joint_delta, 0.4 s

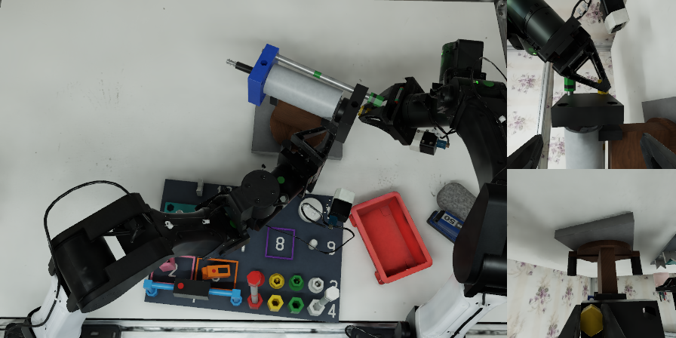R joints -6 107 78 -46 -42 114, 404 -235 123, 28 65 -71, -91 41 1, 17. L joints -57 122 59 59 -12 88, 333 -152 147, 71 -70 -5, -5 2 -100, 89. Camera -23 -23 990, 34 0 -94, 1 -100 1

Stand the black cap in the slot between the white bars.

R500500500500500500483 L505522512533504516501
